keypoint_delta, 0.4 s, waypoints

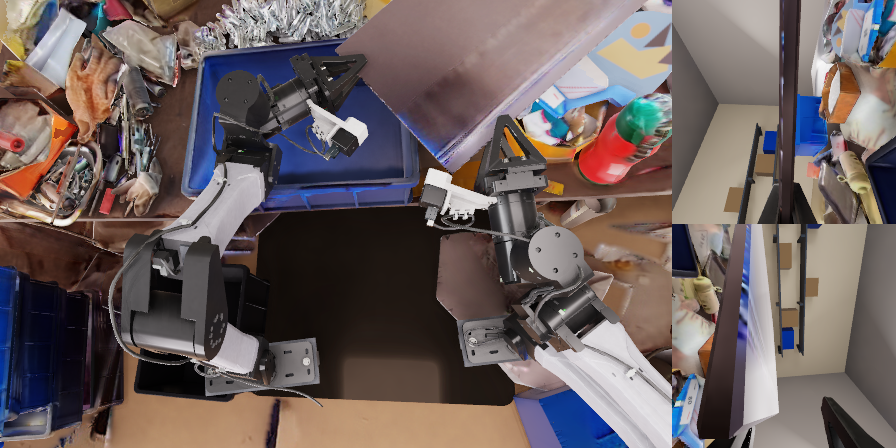R 151 569 269, -9 -9 99, 1 -100 -9, 50. L -33 589 398, 88 -3 47, 4 100 0, 7. Camera 873, -11 96 26, 99 11 0

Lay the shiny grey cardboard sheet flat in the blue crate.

R541508516428521479427511488 L500500500500493499501507499
